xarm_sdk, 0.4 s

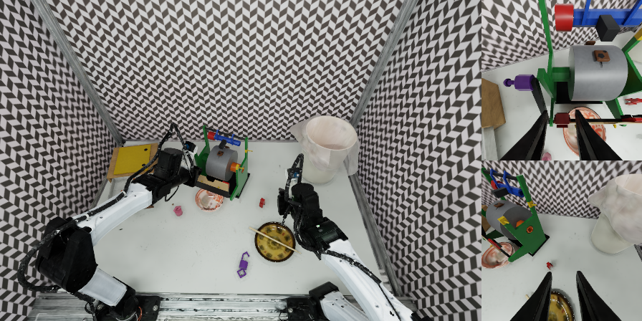R 318 -208 212, 86 15 -50, 17 -98 1, 35. L 427 119 184, 73 -29 -62, -37 -93 0, 40. Camera -103 -68 887, 63 2 -78, 1 -100 -1
right.set_servo_cartesian([317.7, -207.8, 211.9, 179.2, -60.2, 10.7])
right.set_gripper_position(309)
left.set_servo_cartesian([427.1, 118.9, 183.6, -180.0, -51.8, -21.9])
left.set_gripper_position(358)

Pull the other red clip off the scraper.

right.set_servo_cartesian([317.8, -207.7, 212.1, 179.4, -60.1, 10.5])
right.set_gripper_position(319)
left.set_servo_cartesian([428.1, 118.3, 185.1, -180.0, -52.3, -21.9])
left.set_gripper_position(360)
